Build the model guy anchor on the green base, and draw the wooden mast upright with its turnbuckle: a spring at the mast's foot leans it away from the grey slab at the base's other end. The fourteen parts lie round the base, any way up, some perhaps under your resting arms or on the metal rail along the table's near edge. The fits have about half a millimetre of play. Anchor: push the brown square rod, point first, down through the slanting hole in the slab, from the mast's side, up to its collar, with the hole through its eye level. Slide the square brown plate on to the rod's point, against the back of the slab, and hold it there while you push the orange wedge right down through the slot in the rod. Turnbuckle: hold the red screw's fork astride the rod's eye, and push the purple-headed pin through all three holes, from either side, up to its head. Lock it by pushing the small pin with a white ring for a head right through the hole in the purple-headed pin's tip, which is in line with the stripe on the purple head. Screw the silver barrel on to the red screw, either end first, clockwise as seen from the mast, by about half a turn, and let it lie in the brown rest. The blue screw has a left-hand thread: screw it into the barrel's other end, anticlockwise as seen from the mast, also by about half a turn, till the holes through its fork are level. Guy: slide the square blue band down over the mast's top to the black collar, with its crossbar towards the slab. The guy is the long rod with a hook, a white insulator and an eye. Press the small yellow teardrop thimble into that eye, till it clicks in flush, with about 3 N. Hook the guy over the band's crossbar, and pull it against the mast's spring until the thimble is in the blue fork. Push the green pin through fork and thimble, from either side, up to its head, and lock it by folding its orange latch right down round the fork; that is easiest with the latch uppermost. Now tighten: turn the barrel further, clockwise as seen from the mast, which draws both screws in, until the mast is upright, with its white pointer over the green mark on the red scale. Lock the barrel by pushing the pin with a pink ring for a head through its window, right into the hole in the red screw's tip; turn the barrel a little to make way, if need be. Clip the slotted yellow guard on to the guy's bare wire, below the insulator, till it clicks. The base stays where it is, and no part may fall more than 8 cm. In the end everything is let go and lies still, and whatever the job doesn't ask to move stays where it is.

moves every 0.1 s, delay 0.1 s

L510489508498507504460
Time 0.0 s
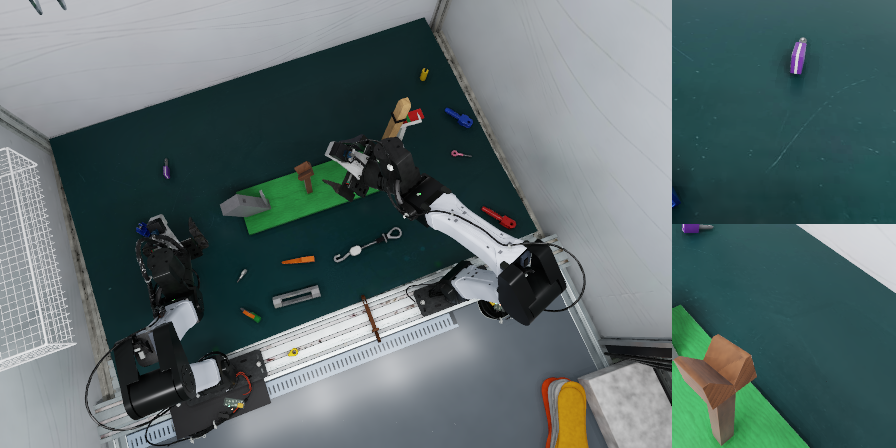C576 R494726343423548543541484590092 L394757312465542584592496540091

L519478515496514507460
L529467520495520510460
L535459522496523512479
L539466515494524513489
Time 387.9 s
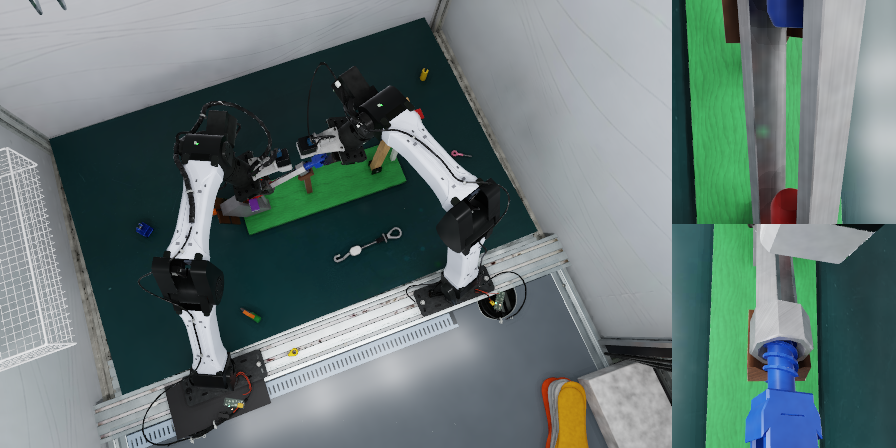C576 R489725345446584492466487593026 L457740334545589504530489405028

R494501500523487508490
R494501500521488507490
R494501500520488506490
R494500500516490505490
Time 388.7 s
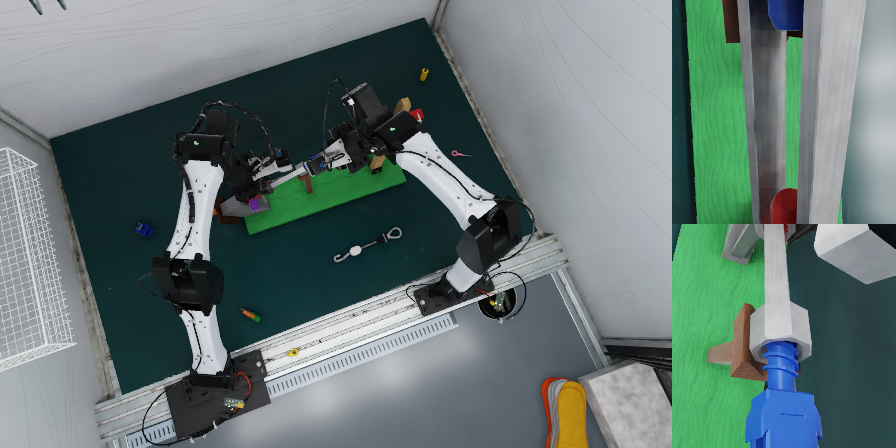C576 R489726345437577507456457579026 L457740334545589504530489405028

R496501497503497501490
R496501497503497501490
R496501497503498501490
R496501497502498501490
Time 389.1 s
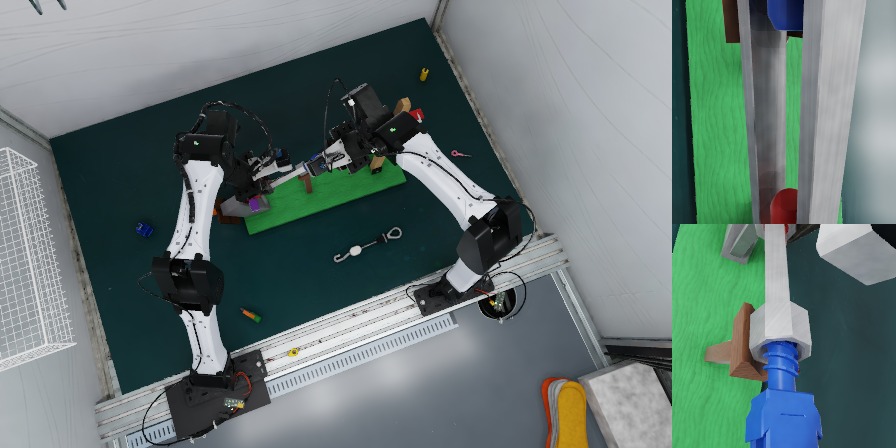C576 R489726345437577507456456578026 L457740334545589504530489405028

R496501497502498501490
R496501497502498501490
R496501497502498501490
R496501497502498501490
R496501497502498501490
R496501497510494503490
R496501498517491506490
R496500499523488508490
R496499500526487509490
R496499501526486508490
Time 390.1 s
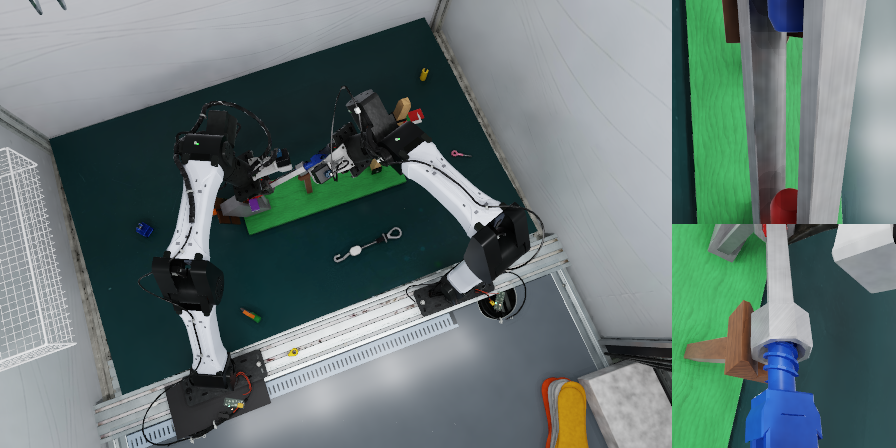C576 R489726345432572514454443568026 L457740334545589504530489405028

R496498501527486509490
R496498501527486509490
R497499500527486509490
R497498500527486509490
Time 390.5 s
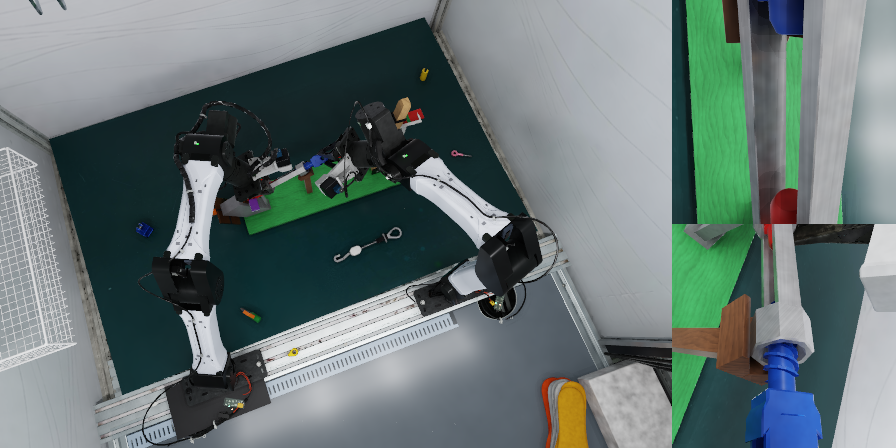C576 R489725345424561522453425546026 L457740334545589504530489405028

R498498500527486509490
R498499500527486509490
R498499500527486509490
R498499500525487508490
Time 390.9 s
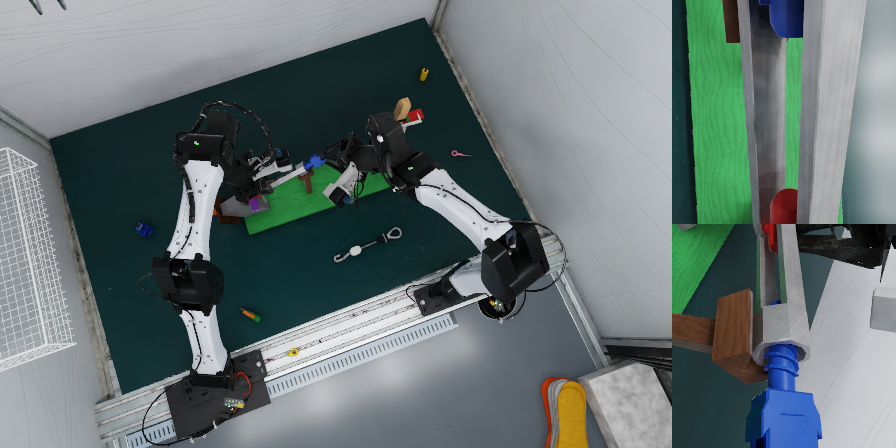C576 R488725345416548526456413521026 L457740334545589504530489405028

R499498499523488507490
R499498499519491506490
R499499499515493505490
R500499499510495503490
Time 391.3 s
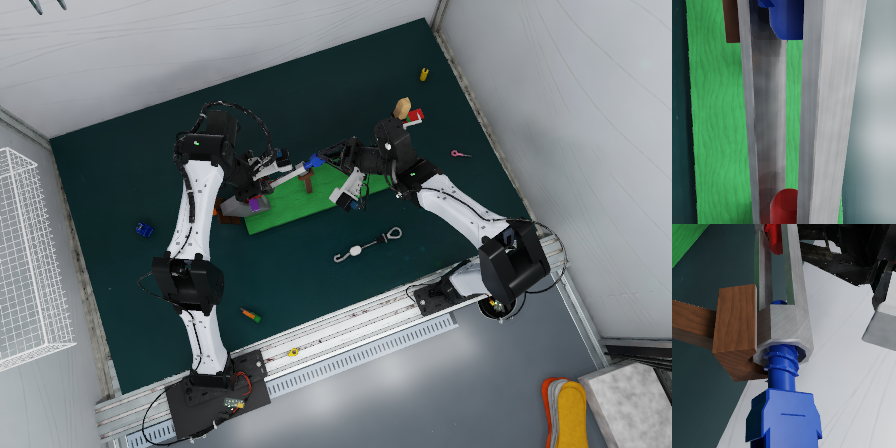C576 R488725346411537526461408499026 L457740334545589504530489405028

R500500499507497502490
R500500499504498501490
R500500499503498501490
R500500499503498501490
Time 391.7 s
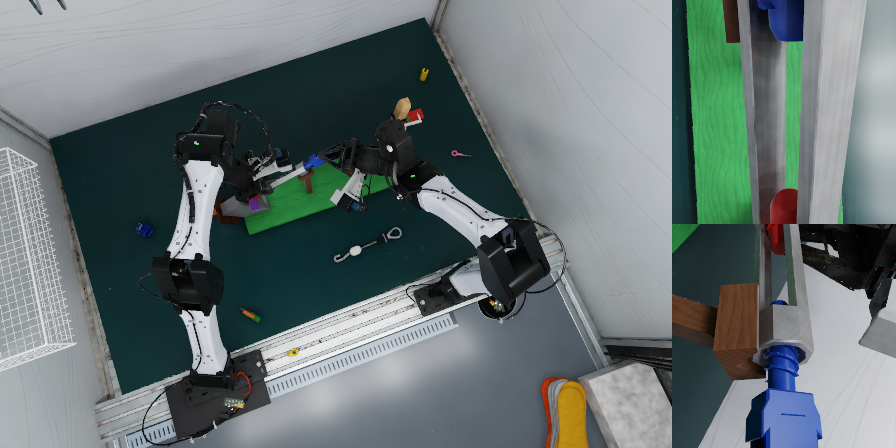C576 R488725346410535525462408493026 L457740334545589504530489405028

R500500499503498501490
R500500499502498501490
hold
R502494502503500503490
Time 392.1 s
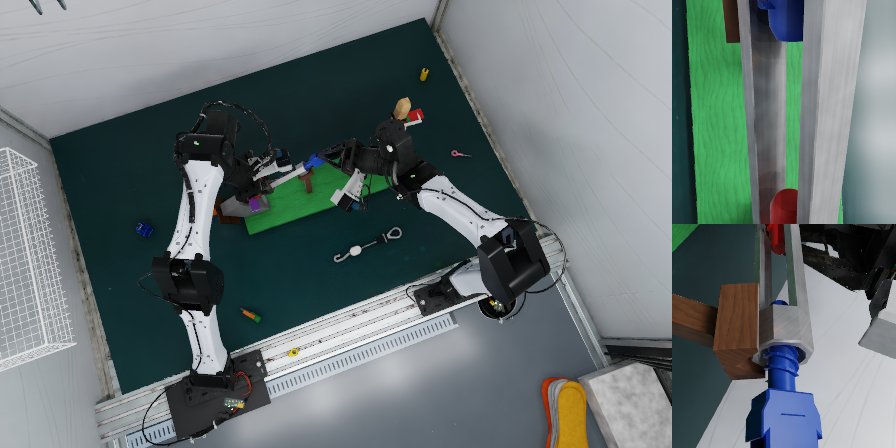C576 R488725346410535525462408493026 L457740334545589504530489405028

R503489504505500504490
R503489504505500504537
R502489504505500504537
R501489502505500504530
R501488502505500504500
R501487503506500504500
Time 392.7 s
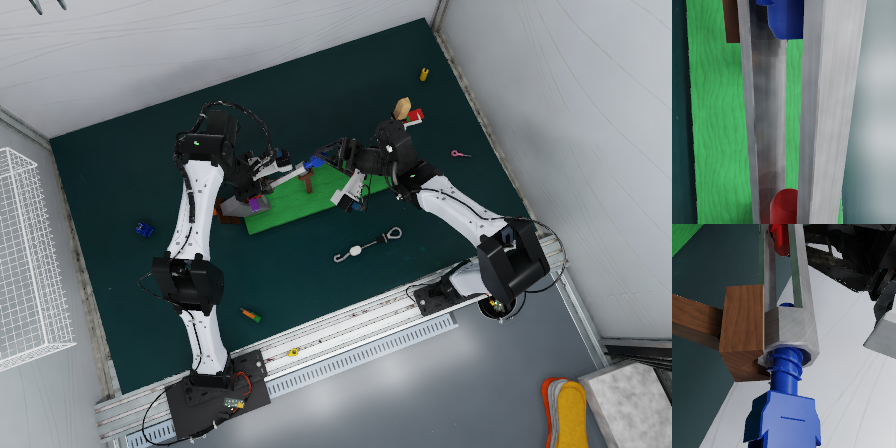C576 R488726346410535525462408493062 L457740334545589504530489405028

R502486504506500504500
R502485504506500504500
R502489497500504501500
R502493491495508497500
R503492493496508498500
